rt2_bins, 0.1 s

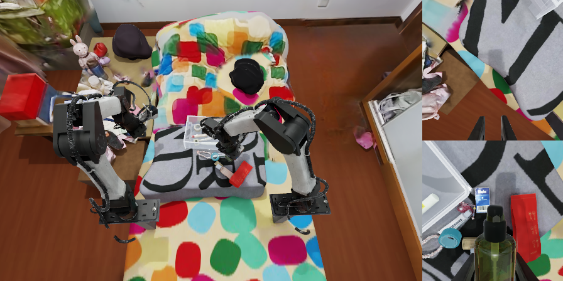R 241 -87 113, 8 -20 -98, -69 -72 9, 38. L 325 300 174, 11 -16 -98, -77 -64 1, 17. Camera -174 21 996, 48 -2 -88, -4 -100 0

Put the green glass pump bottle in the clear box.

0 142 130 133 127 128 135 183 128 128 128 128 128 128 210
